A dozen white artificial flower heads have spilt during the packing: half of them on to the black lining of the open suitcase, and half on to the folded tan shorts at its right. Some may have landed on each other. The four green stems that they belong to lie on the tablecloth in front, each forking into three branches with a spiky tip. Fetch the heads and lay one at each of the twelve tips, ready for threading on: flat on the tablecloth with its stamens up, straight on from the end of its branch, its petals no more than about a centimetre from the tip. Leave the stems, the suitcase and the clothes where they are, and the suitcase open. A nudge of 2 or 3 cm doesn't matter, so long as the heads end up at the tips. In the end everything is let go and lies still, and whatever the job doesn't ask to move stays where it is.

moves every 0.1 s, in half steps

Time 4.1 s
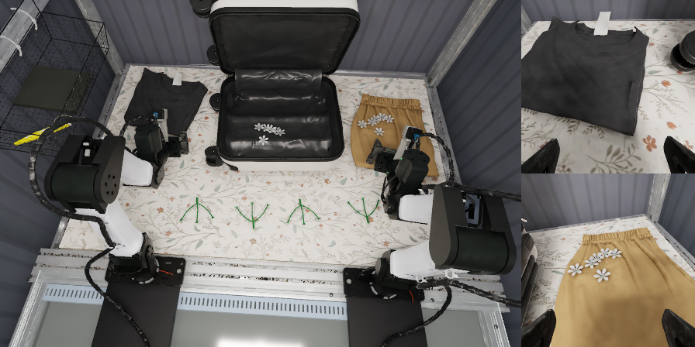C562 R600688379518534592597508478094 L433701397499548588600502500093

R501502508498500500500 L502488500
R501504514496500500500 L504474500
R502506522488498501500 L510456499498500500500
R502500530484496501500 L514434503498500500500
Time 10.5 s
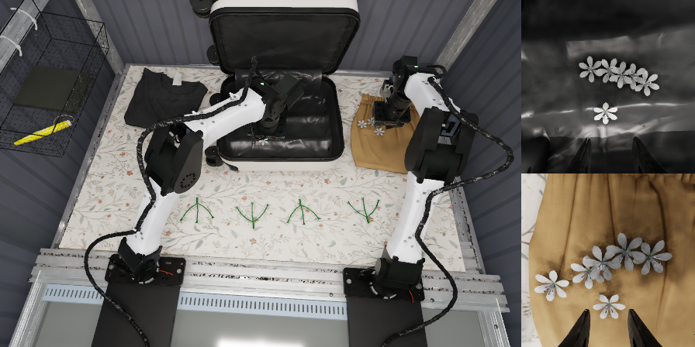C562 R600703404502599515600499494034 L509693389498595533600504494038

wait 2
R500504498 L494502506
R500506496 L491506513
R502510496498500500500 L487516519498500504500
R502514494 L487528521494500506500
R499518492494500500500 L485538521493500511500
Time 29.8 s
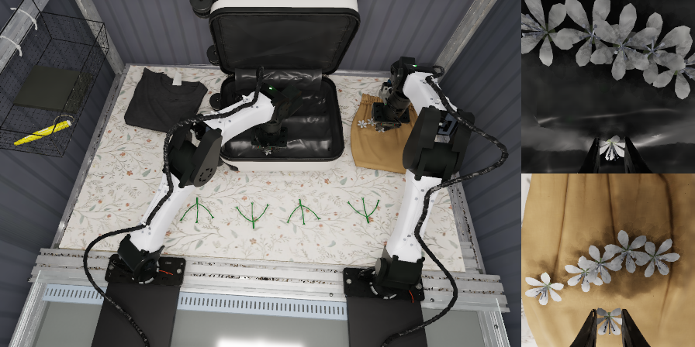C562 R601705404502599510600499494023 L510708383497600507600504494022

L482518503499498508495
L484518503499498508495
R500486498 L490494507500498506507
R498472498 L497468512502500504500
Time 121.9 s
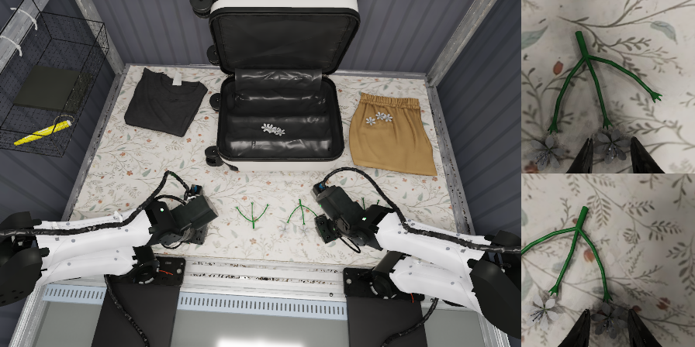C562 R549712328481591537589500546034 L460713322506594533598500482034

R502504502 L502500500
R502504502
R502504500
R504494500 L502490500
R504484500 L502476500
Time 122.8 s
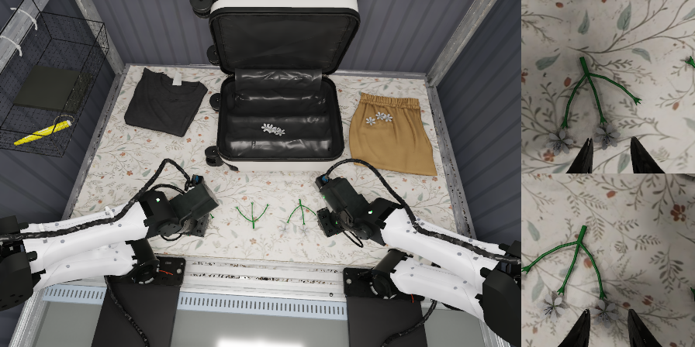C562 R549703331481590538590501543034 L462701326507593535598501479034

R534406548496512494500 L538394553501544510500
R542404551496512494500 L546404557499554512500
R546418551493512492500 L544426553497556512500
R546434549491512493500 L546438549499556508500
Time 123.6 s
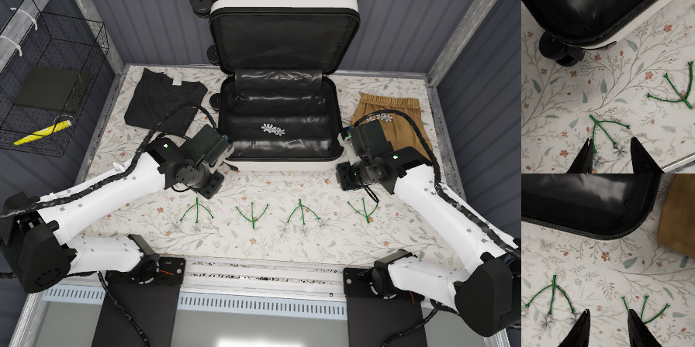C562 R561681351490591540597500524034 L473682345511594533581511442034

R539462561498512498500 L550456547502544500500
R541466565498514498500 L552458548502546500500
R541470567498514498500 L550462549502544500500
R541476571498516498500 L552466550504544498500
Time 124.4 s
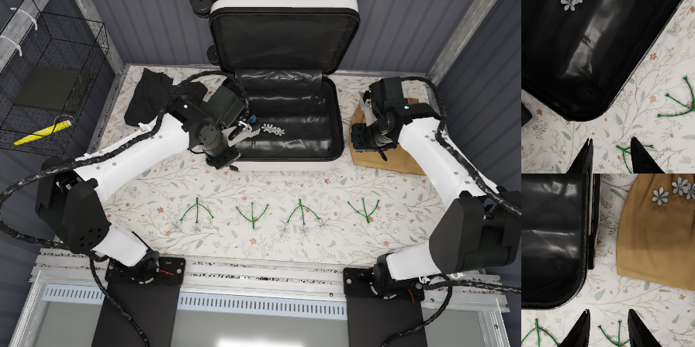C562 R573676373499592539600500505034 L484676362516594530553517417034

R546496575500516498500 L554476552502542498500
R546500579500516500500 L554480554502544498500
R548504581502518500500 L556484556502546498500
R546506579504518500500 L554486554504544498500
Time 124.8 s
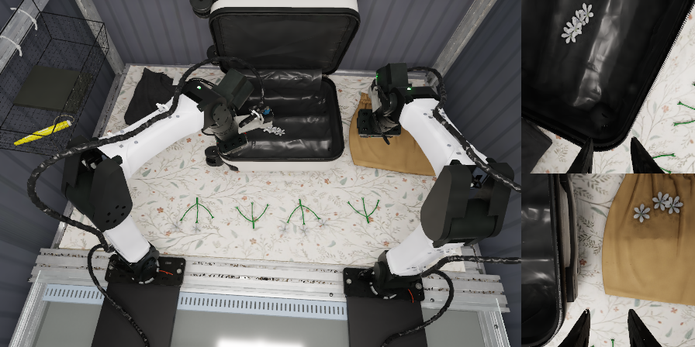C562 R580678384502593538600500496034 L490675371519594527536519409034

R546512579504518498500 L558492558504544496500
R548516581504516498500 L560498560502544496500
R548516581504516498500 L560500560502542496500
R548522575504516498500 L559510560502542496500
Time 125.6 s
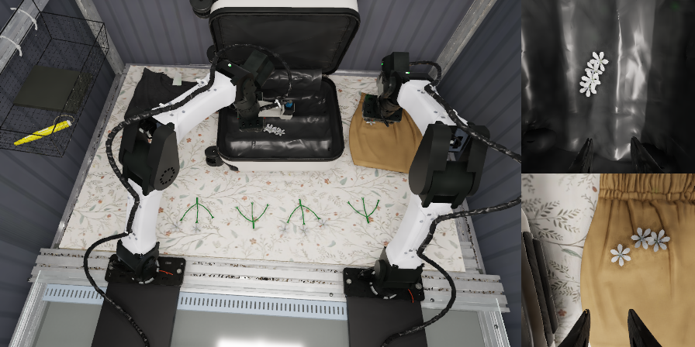C562 R589689403505593536599501484034 L503684391522595522503522402034

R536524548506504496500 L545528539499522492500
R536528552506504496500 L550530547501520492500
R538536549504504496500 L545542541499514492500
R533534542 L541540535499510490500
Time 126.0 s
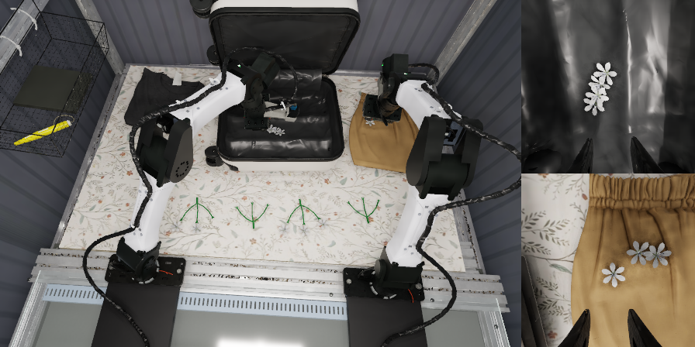C562 R592695408506593536598501482034 L507692397521596519495521402034

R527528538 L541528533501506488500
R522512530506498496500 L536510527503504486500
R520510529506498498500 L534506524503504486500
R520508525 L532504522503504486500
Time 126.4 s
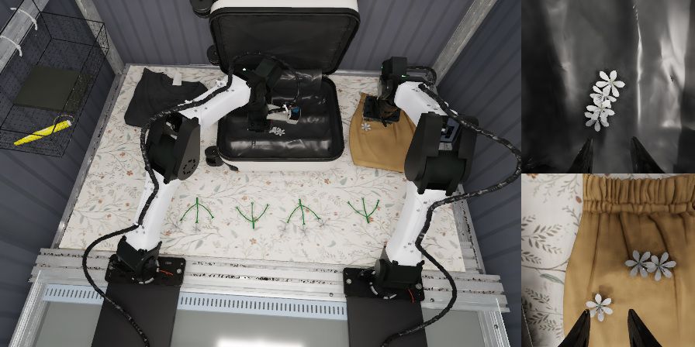C562 R594699410507593537598500482034 L509697399521596519495521402034

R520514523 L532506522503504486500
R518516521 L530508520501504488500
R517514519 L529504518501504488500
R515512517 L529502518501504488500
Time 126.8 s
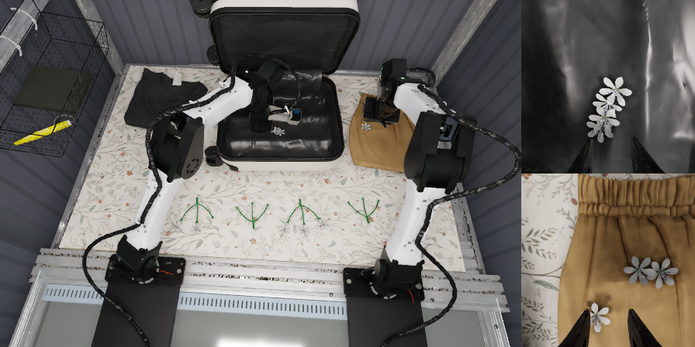C562 R595701411507592537598500482034 L510700401522596519494521402034

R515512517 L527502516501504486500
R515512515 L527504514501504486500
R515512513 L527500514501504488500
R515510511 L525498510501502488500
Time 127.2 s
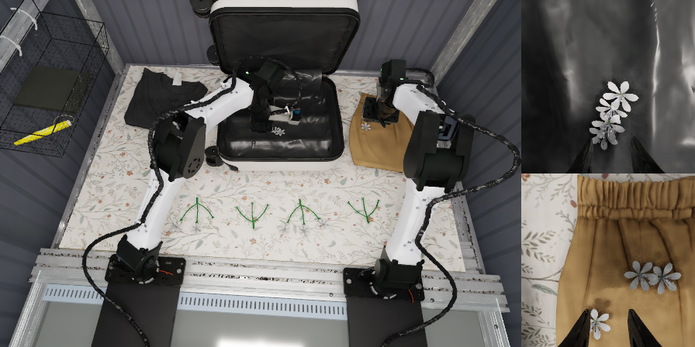C562 R595702412507592538598500482034 L511702402522595520494521402034

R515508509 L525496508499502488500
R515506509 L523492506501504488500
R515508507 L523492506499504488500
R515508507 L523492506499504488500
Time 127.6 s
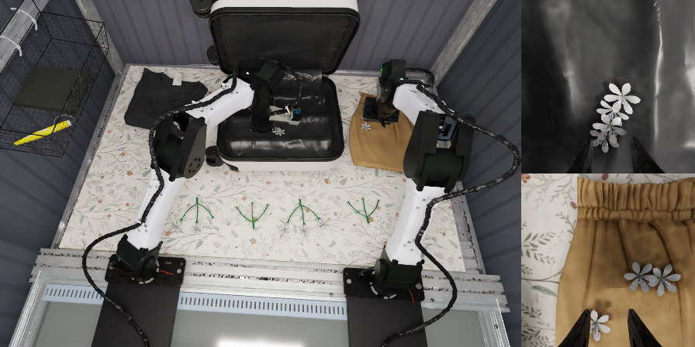C562 R595702413507592539598500482034 L511702402522595520494522403034

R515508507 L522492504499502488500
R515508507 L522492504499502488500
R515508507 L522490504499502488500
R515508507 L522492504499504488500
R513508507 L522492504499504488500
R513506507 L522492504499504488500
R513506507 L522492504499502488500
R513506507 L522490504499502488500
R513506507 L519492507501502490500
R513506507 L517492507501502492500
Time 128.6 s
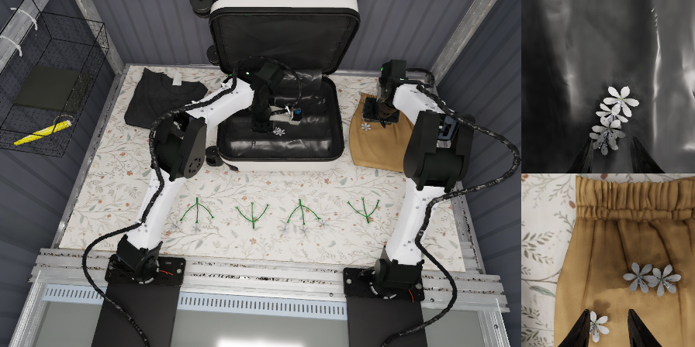C562 R595703413507592538598500482034 L512702402524595519494521402034

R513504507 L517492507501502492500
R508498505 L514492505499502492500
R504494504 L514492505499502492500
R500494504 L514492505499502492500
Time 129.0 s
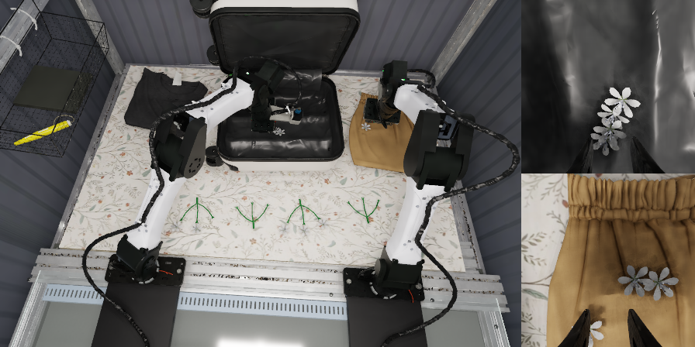C562 R596704413507592538598499482034 L512702403524595520494522403034

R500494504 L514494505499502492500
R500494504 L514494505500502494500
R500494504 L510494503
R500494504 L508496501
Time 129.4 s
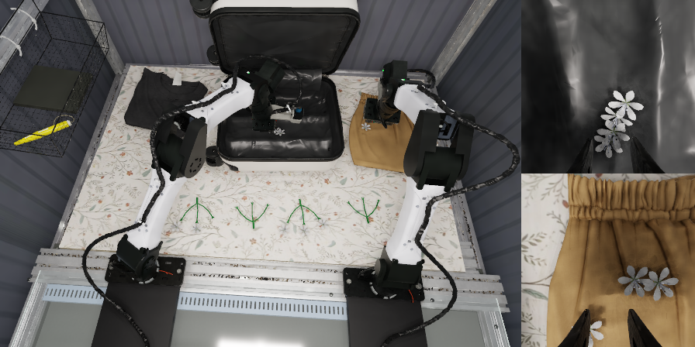C562 R596704413507592538598499482034 L513702403526595520494522403034

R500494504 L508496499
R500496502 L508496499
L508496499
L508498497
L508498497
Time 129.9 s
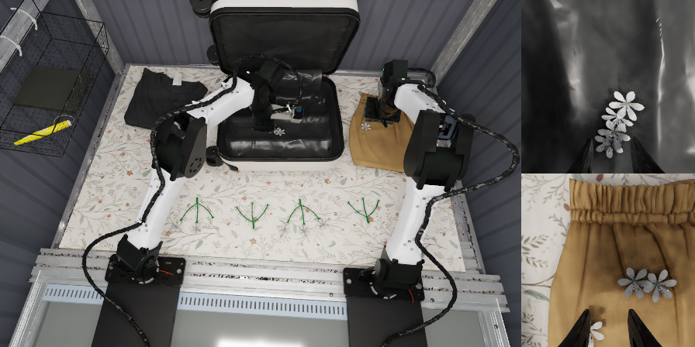C562 R597703413507592538598499482034 L513701403526595520494522403034

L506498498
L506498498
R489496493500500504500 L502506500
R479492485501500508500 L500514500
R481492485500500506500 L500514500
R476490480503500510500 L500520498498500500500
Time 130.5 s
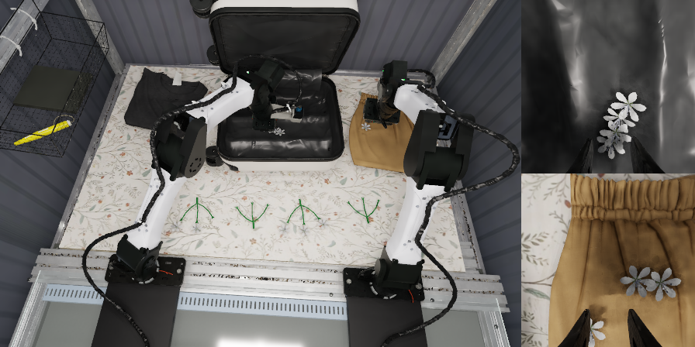C562 R596704413506592538598501482034 L513701404527594521495523403034

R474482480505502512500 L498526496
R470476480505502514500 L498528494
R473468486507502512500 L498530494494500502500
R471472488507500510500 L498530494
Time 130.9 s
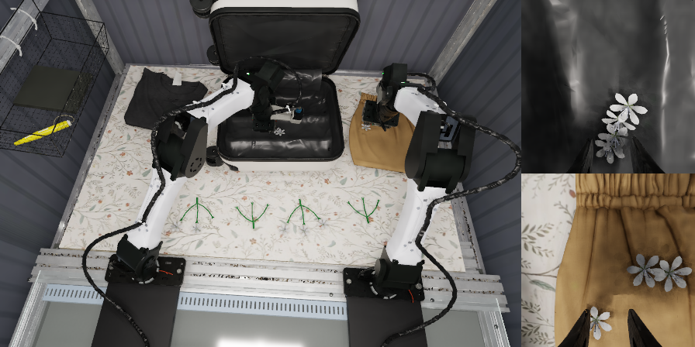C562 R594704411503593538598505482034 L513703404526595520494522403034

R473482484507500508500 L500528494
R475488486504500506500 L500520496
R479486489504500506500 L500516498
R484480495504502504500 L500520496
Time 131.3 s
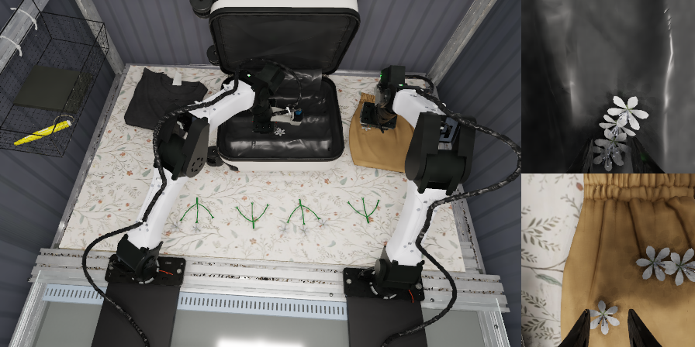C562 R592705409501593538598506482034 L513705404526595519494521402034

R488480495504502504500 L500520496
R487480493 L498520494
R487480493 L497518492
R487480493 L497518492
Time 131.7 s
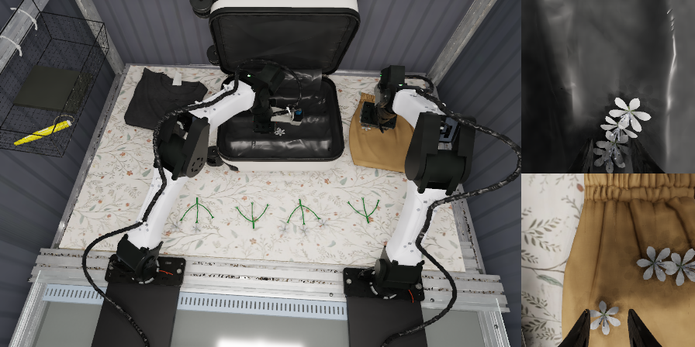C562 R592705409501592538598506482034 L513705404526594520494522403034

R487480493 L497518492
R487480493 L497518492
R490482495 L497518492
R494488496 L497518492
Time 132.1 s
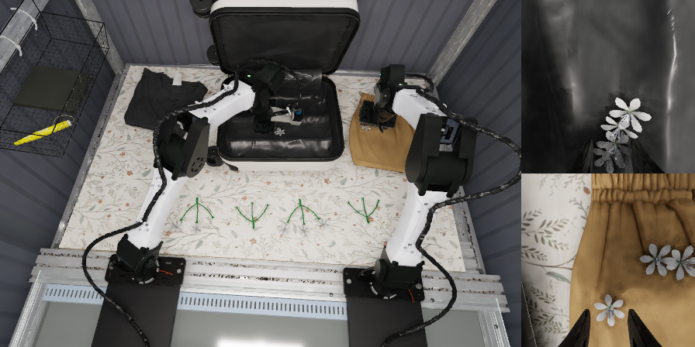C562 R591702409501592540598507482034 L514705404526594520494522403034

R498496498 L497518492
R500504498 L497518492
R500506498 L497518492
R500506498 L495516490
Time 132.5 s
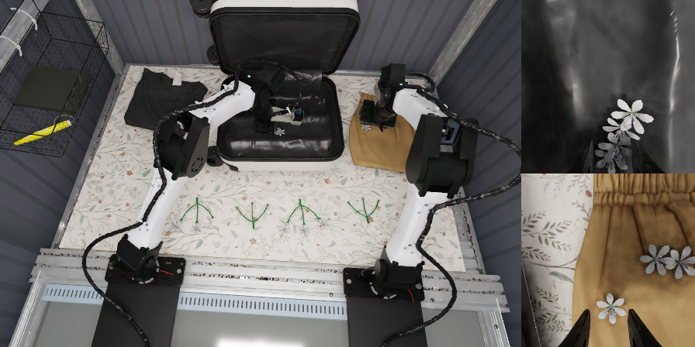C562 R590701409500592540598508481034 L514705405527594521495523403034

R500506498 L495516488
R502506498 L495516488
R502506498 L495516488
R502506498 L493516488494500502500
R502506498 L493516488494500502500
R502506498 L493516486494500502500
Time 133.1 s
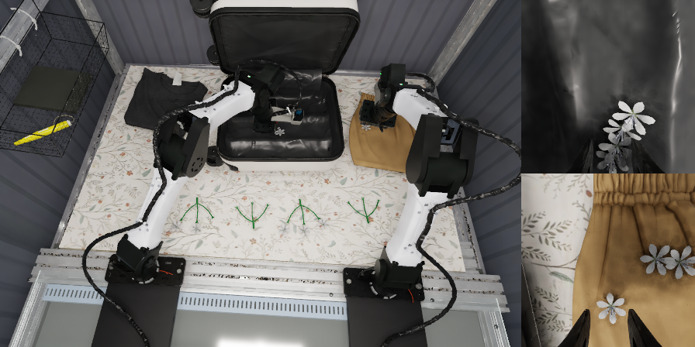C562 R590701409500592540598508481034 L514705405527594521495523403034

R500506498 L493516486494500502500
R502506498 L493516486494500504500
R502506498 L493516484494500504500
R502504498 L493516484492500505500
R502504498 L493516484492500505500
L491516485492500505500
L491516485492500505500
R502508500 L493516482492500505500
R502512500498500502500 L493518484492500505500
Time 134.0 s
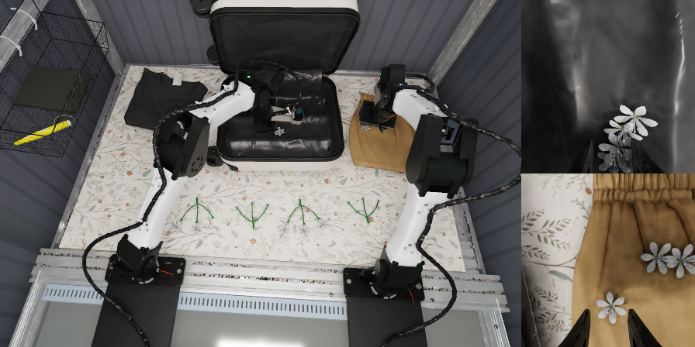C562 R590702409500592540598508481034 L514706405528594521495524403034

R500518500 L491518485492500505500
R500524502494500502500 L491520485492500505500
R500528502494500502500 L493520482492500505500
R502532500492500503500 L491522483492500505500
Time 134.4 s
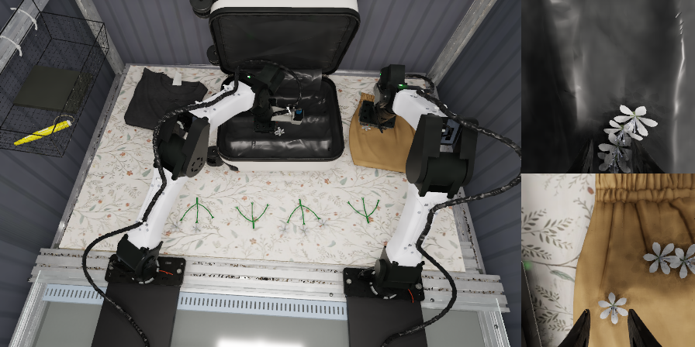C562 R590702409499592540598509482034 L514706405528594522495524403034

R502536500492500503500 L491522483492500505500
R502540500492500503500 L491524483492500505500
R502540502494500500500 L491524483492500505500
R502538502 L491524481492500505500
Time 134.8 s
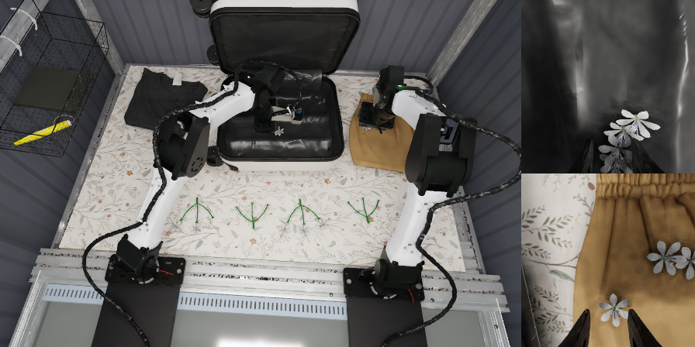C562 R589703409498592539598510482034 L515706406528593522495525403034

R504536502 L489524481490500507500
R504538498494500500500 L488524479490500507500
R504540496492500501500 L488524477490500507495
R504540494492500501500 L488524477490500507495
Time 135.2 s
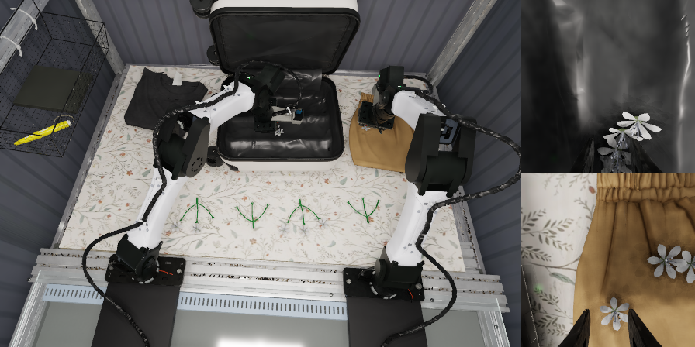C562 R589704409498592540598510482034 L515706406529593523495525403031

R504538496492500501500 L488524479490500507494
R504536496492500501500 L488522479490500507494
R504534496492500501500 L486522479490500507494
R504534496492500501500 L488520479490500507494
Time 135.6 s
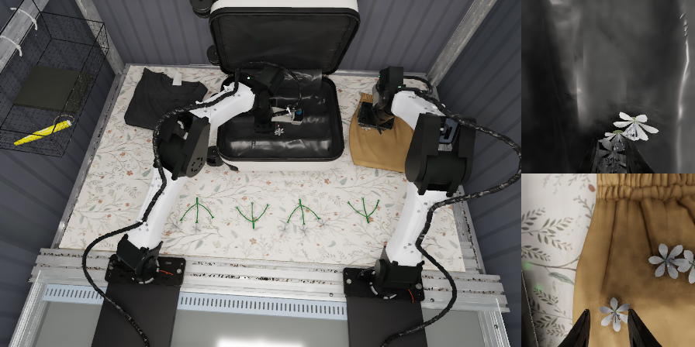C562 R589704409498592540598510482034 L515706406529593522495524403023

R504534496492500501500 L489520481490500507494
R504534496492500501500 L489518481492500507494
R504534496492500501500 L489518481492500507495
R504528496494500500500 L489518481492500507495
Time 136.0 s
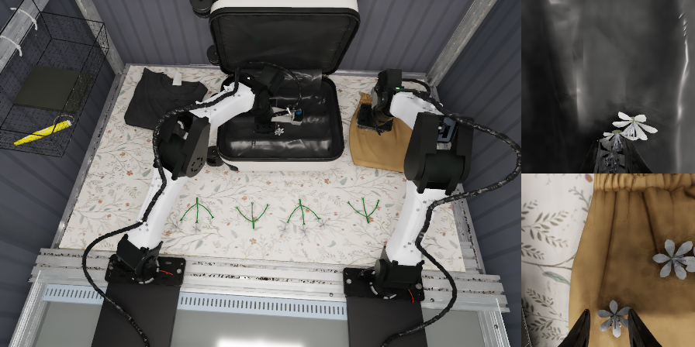C562 R589707409498593538598510482034 L515706406529593522495524403022

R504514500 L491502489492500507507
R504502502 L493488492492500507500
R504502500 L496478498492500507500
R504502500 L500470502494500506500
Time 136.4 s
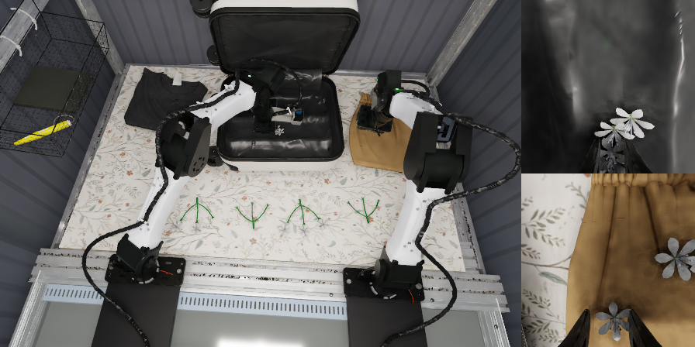C562 R589708409497593537598510482034 L514706405527595519494521402022

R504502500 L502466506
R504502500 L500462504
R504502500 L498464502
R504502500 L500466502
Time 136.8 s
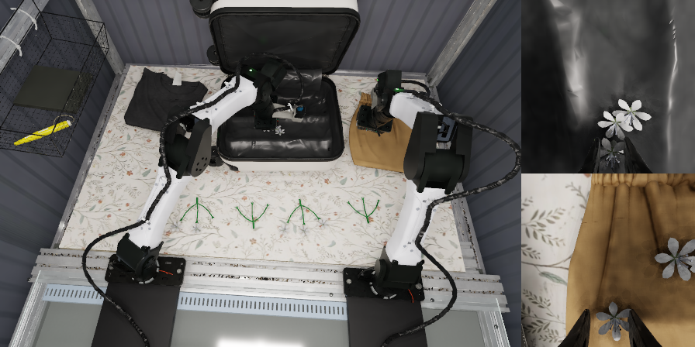C562 R589708409497593537598510482034 L514703405525595517494519402022

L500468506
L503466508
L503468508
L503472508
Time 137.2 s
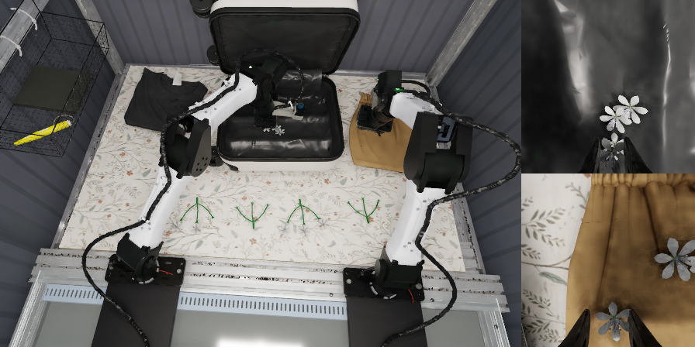C562 R589708409497593537598510482034 L514701405525595517494519402022

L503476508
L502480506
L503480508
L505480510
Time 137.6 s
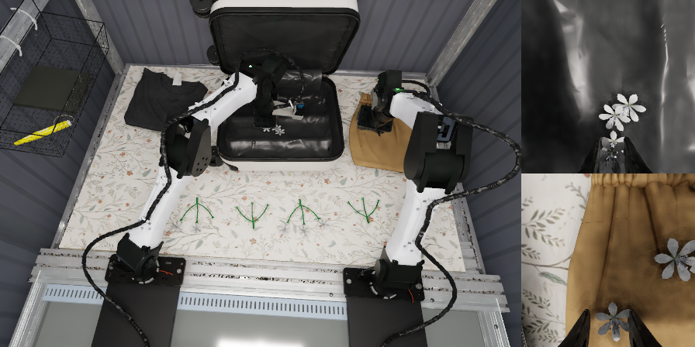C562 R589708409497593537598510482034 L514700405525596516494518402022

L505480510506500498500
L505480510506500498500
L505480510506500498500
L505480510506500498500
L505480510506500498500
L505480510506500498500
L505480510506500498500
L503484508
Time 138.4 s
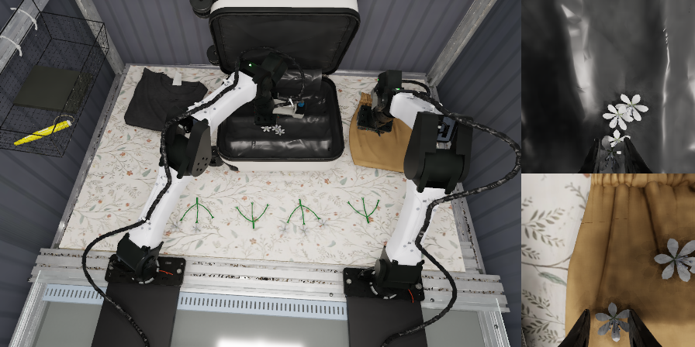C562 R589708409497593537598510482034 L515699405526595517494520402022

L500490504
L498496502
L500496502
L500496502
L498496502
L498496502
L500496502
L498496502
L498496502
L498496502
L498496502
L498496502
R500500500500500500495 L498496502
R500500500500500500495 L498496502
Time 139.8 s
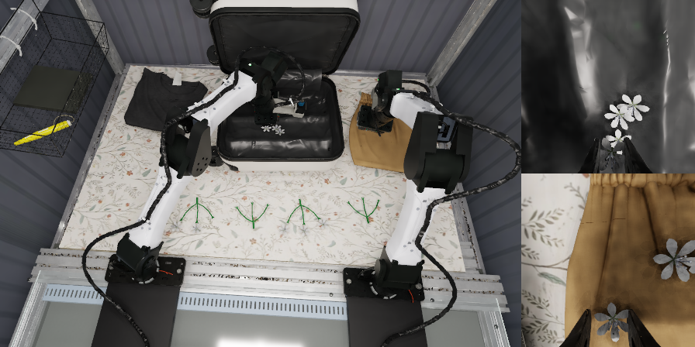C562 R590708409497593537598510482031 L515699406526595518494520402022

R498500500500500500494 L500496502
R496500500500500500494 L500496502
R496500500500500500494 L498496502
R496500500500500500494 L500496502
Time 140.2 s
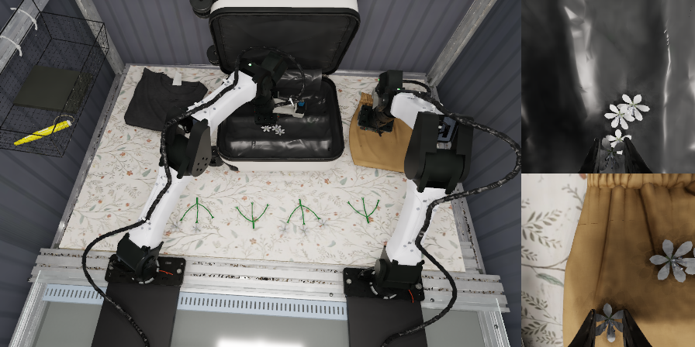C562 R590708409497593538598510482024 L515699406526595518494520402022

R494500500500500500494 L500496502
R494502498498500500494 L500496502
R494500498500500500495 L500496502
R494500498500498500495 L500496502
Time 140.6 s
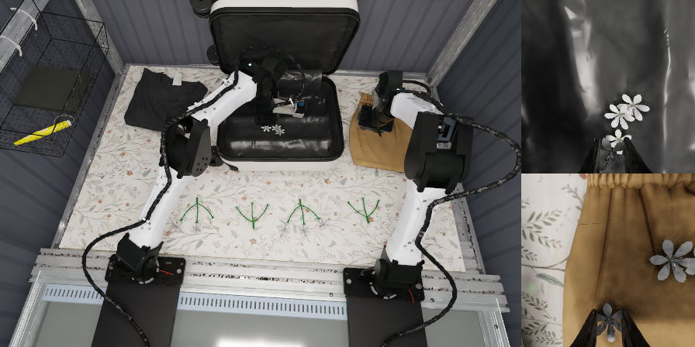C562 R590708409497593538598510482022 L515699406526595518494520402022

R496484500500498500507 L500496502
R496468500 L500496502
R496468500 L500496502
R496470500 L500496502
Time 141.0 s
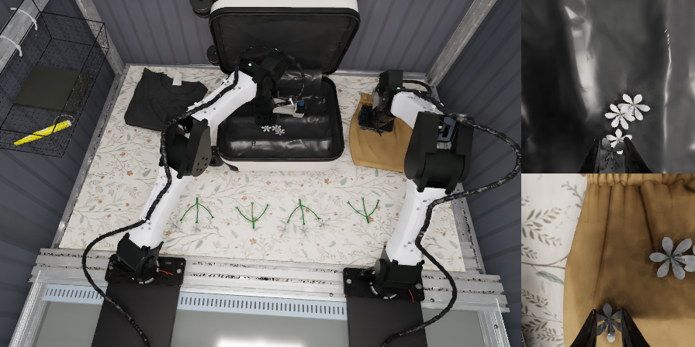C562 R590708408497593536598510482022 L515699406526595518494520402022

R496472504 L500496502
R496470506
R496470506
R497470508
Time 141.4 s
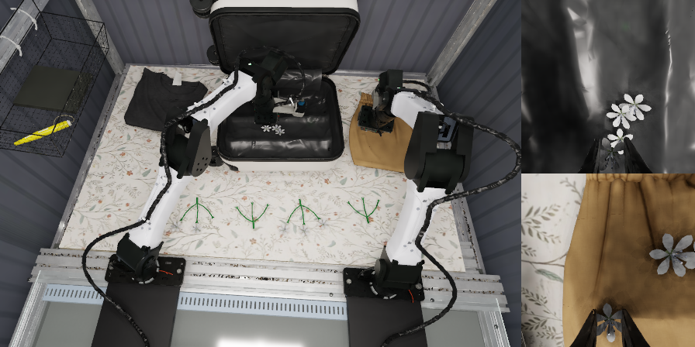C562 R590708408497593535598510481022 L515698406526595518494521402022

R497470508
R497470508
R497470508
R497470508
R497470508
R497472510
R497474510
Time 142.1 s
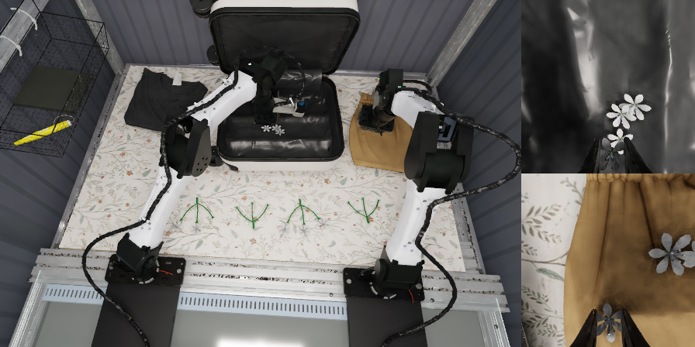C562 R590707408497594535598510481022 L515698406526595518494521402022

R499476508
R498478506
R498480506
R498480506
R499480508
R499478508
R499480508
R499478508
R499480508
R499478508
R499478508
R499478508
R498468506 L497486492
R498456506 L493474486
R494442494 L486452471
